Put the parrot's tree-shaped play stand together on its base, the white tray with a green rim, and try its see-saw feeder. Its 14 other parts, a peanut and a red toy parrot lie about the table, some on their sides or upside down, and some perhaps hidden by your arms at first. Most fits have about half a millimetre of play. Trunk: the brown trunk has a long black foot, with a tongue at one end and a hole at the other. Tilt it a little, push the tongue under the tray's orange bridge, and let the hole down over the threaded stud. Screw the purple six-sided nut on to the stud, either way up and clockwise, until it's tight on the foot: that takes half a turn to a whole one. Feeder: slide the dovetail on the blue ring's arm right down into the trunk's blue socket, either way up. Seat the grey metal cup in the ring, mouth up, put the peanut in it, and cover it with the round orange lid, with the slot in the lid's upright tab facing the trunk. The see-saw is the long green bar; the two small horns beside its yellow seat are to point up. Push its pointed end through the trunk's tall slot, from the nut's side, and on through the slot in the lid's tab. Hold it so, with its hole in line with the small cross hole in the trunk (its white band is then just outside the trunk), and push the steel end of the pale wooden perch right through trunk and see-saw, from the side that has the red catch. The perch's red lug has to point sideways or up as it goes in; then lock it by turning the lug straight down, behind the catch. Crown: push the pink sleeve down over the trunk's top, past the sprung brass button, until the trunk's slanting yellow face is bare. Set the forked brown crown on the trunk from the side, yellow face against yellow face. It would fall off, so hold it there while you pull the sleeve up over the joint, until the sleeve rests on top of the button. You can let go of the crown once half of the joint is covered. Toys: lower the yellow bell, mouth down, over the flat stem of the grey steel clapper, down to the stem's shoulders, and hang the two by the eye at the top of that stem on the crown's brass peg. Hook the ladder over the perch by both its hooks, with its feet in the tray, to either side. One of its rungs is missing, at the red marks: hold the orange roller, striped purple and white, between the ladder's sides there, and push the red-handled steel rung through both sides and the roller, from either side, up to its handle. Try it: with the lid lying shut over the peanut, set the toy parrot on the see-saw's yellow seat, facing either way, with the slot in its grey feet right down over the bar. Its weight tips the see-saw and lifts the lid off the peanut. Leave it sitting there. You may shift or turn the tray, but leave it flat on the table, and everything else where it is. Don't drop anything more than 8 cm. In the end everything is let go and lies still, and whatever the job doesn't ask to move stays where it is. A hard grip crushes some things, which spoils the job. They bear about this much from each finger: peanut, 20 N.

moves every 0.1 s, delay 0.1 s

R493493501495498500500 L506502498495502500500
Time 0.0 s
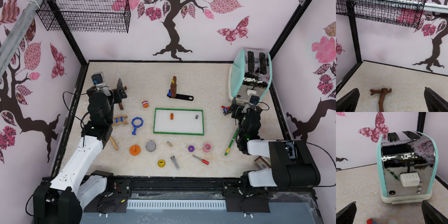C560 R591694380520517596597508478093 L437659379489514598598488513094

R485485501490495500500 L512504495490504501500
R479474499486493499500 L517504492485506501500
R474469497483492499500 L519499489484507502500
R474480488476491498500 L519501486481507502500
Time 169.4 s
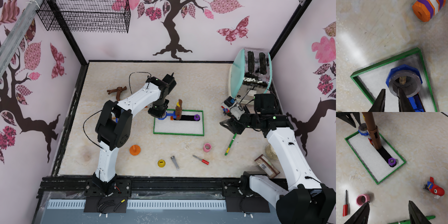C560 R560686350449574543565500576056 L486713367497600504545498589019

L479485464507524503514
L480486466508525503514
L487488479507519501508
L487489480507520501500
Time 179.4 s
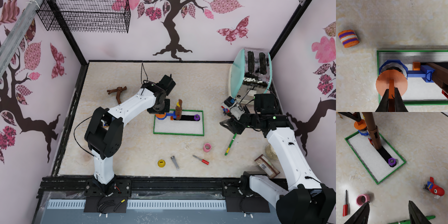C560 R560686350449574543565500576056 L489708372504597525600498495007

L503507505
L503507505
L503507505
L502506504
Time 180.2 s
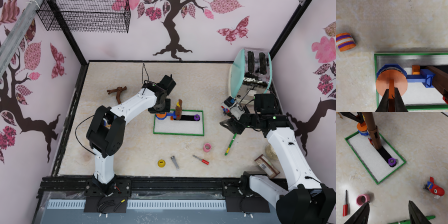C560 R560686350449574543565500576056 L490710374504597525600497495007

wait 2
L500501499
L500502500
L499504500
L499505500
L499505499
L498505499
L498505498
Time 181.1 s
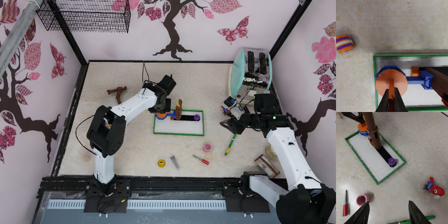C560 R560686350449574543565500576056 L490710375505596526600496495007

L497505497
L497505497
L497505497
L497505497
L498504496
L498503497
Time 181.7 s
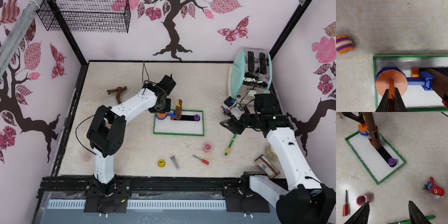C560 R560686350449574543565500576056 L490711375505596526600496495007

L498503497
L498503497
L498503497
L500500500500500500495
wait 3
L500497500
L500495500
L499493498
L498490497
L498493497499500500495
L498497497
L498498497
L498498497
L498498497
L498498497
L498498497
L498498497
L498498497
L498498497
L499498498
L499497498
L499498498
L499498498
L501496502
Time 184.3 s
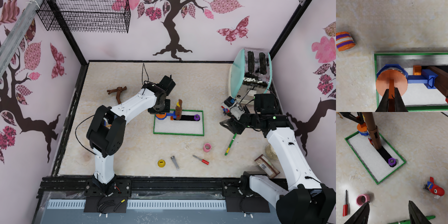C560 R560686350449574543565500576056 L489711374505597524600497495007

L502495503
L502495503
L502495503
L502496503
L502496502
L501497502
L501497502
L502498502
L502498503
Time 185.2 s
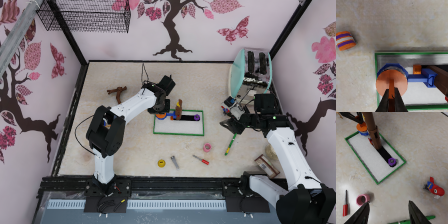C560 R560686350449574543565500576056 L489711373505597524600497495007

L502498503
L502498502
L501498502
L501499502
L501499502
L502498503
L503498503502499500495
L502499502
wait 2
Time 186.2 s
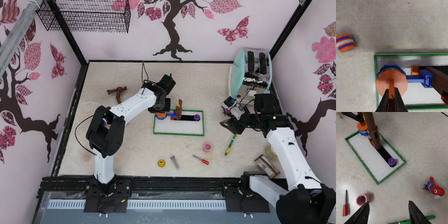C560 R560686350449574543565500576056 L490709374505597526600496495007

hold
L500502500
L500504500
L499506500
L499509499499498501495
L498509497
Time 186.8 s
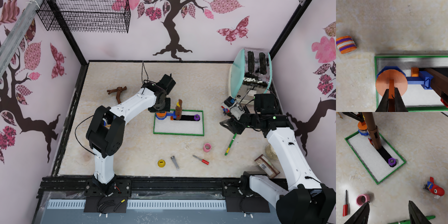C560 R560686350449574543565500576056 L490709375505596527600496495007

L498509497
L498509496
L498510496
L498510496
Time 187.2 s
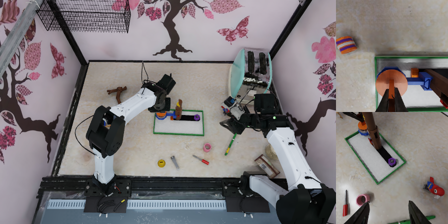C560 R560686350449574543565500576056 L490709375505596527600496496007

L498509496
L498509497
L499507497
L500506498
L500506499
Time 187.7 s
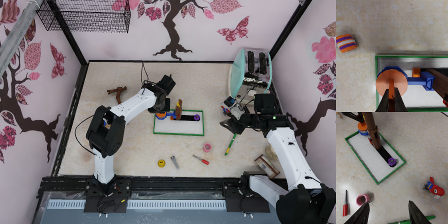C560 R560686350449574543565500576056 L489710375504596527600496497007

L500505499
L500504500
L500503500
hold
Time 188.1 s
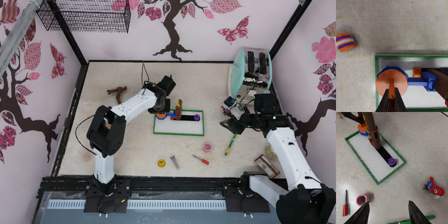C560 R560686350449574543565500576056 L489711374504597526600497497007

hold
hold
R505492506500505500500 L500500500500500500525
R511484511500511499500 L499500500500500500525
R518475517500518497500 L500492498501500500520
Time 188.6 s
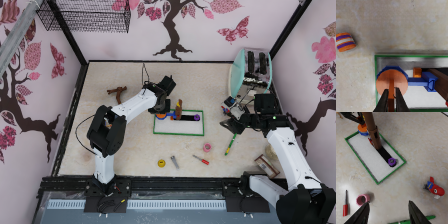C560 R561686351449574544566500575056 L490712374504597526600497497019

R524468521501523496500 L499484497501499501500
R528468522500526496500 L497478491501498501500
R531469522500528497500 L494471487501497501500
R525480515499522498500 L495472489502497500500
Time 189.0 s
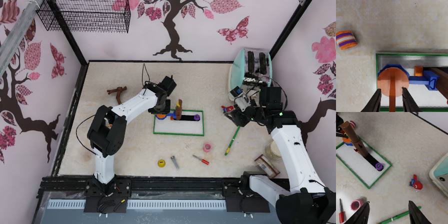C560 R566676357461574555578496562056 L489711373502597525600499498031

R525479515500523499500 L488475486504495501500
R526475516500525499500 L482481482505492503500
R522478514501521499500 L483487483504493503500
R521472516503521502500 L478492482505491504500
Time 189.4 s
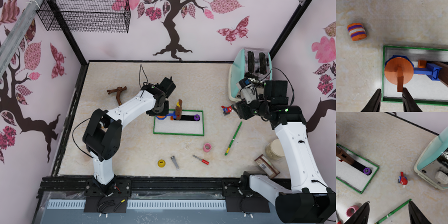C560 R573668361474574562589494545056 L486708369498596526600501502031

R520472515503522504500 L473494481507490506500
R520467518505523505500 L465496476510487508510
R520466519506523505500 L463492478514486509510
R517473515505520505500 L467490484515486508506
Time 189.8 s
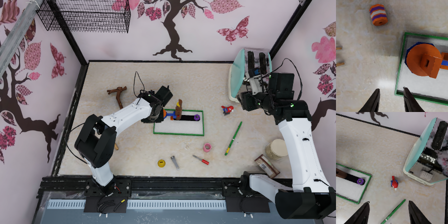C560 R577660365483571569596496527056 L477710361487595528599510512037

R518475515505519505500 L467491484515486507500
R518476514505519504500 L467494482516486506500
R519474515506519504500 L464496476516486506500
R516479512505516503500 L473493484513489504500
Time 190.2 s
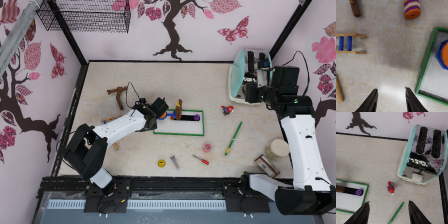C560 R581653369491567574599500512056 L466711353475590536595517525040

R512486508504511501500 L475493484514489503500
R509491505502507500500 L474496482515489502500
R507493504502505500500 L468500472516488503500
R505493504502504500500 L475497481513490502500
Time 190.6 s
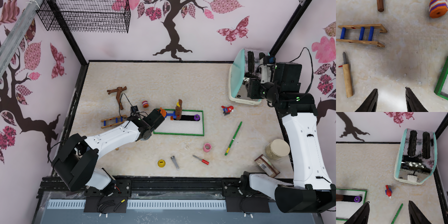C560 R583650371497566575600502503056 L458713346468584543592517535040

R505494504502504500500 L479499482512491499500
R505493504502503499500 L479503478512491497500
R504494503502503499500 L476508469511491497500
R503495502 L481504477509492497500
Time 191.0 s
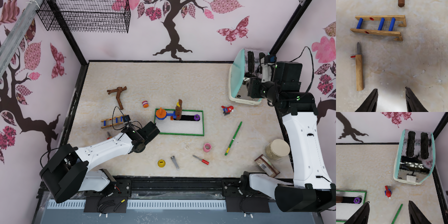C560 R584649371498565576600502501056 L452715338465580549589513544040

R502498501 L482503482509492498500
R500498501 L481502483509493499500
R500498501 L480503482509494500500
R499498501 L481501484508494500500
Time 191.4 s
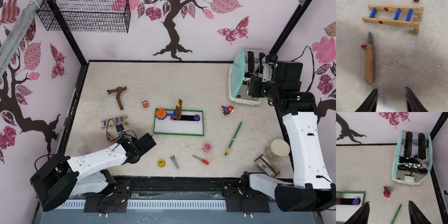C560 R585649371500565576600501499056 L447718332465577553587506549040

R499498501 L484499490506495501500
R499498501 L484499491505495502500
L485499491504496503500
L485499491504497503500
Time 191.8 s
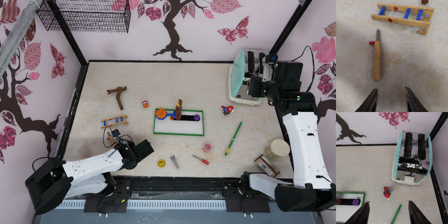C560 R585649371500565576600501499056 L445719329464575556585501553040

L484498491504497503500
L484498491504497503500
L484498491504498503500
L485498492503498504500
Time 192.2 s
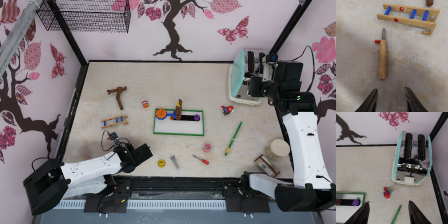C560 R585649372500564576600501499056 L443720327463573558584499555040

L487498494502498504500
L490497496501499504500
L490497497501499504500
L490497497500500504500
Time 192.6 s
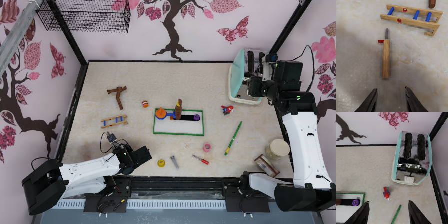C560 R585649372500564576600501499056 L442720326463572559583497556040

L490498497500500504500
L492498497500500504500
L495498498
L497499499
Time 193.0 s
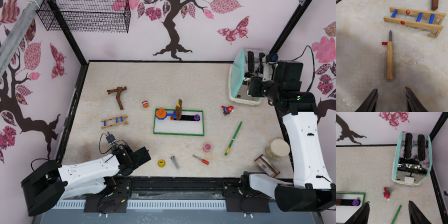C560 R585649372500564576600501499056 L440720325461571559583499556040

hold
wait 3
L499504502
L497508505
L496511509
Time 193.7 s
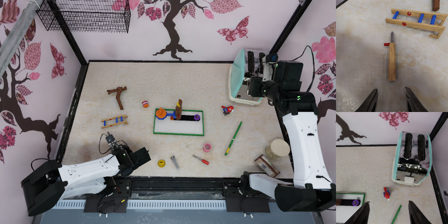C560 R585649372500564576600501499056 L439720325460570559583501556040

L497512512
L501510513500502498500
L503508513501503497500
L504507512501503497500
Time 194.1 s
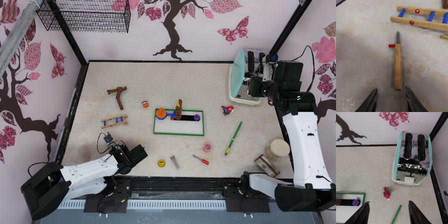C560 R585649372500564576600501499056 L435723327457570557581502558040

L504507511501503497500
L505505510501503497500
L506505510501503497500
L505506509500503497500
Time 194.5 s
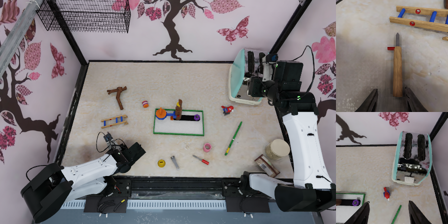C560 R585649372500564576600501499056 L434725329458570558582502558040

L505505508500502497500
L506504506500502497500
L507503505500503497500
L507502504500502496500
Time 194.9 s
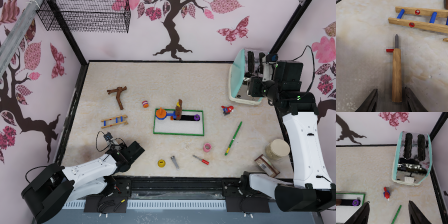C560 R585649372500564576600501499056 L434726330458569558582502557040

L506502504500502496500
L506502503500501496500
L506501503500501497500
L504501502
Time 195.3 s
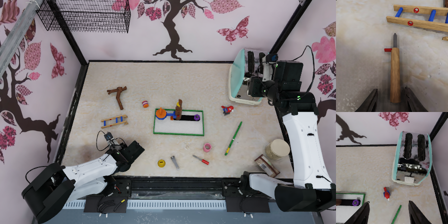C560 R585649372500564576600501499056 L434726330459570558582502557040

L503500501
hold
hold
hold
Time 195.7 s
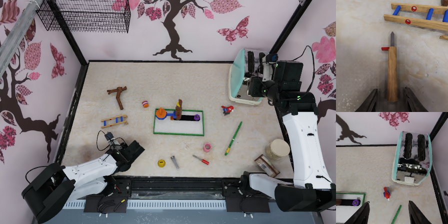C560 R585649372500564576600501499056 L435727330460571558583501556040

L500499500500500500460
L500499500500500500460
L500500500500500500473
L500500501500500500488
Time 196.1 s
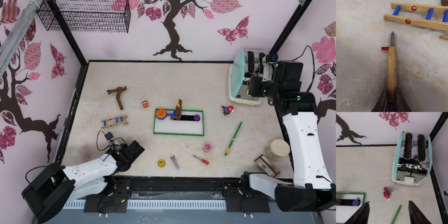C560 R585649372500564576600501499056 L435727330460571558583501556014

L500499501500500500488
L500499500500500500488
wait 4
R498510494497502502477 L502496501
R497520489493505504477 L502493500
R498533481490509505486 L505489501
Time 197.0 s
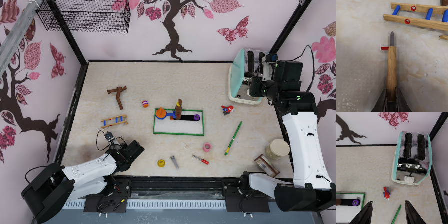C560 R585649371500564576600502498041 L435726331461571558583500556013

R498545474486513505500 L507487500500501500490
R500546473486514504500 L507489500
R503545472487516502500 L510489499500502500490
R506545471488518500500 L514490499500503500490
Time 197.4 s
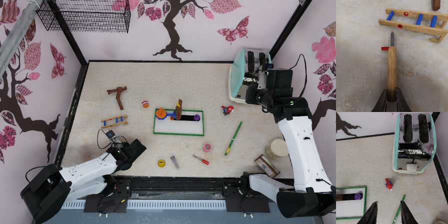C560 R583658366503572570599506489034 L438723331462571559584499554013

R507546469489519499500 L518489500501504500490
R508547469490520497500 L524489501501505499490
R508546469492520495500 L528489502502506499490
R508544470494520494500 L530489502502506499490
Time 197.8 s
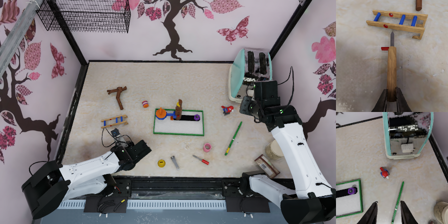C560 R582671358513578562597504475034 L446719332468571562588498548013

R507543470497519494500 L534490502502507498490
R506543471499518493500 L537490502502507498490
R506541472501517493500 L538491502502507498490
R502539475503515495500 L538492502502507497490
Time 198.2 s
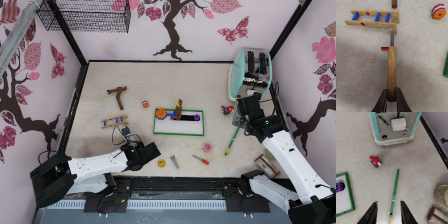C560 R581684349524580556593498463034 L458716332476572566592496538013

R499537477505514498500 L537492502503507497490
R496537478505512500500 L539492503503508496490
R498529483505511500500 L532493503502506496490
R500530482505510499500 L534493504502506496490
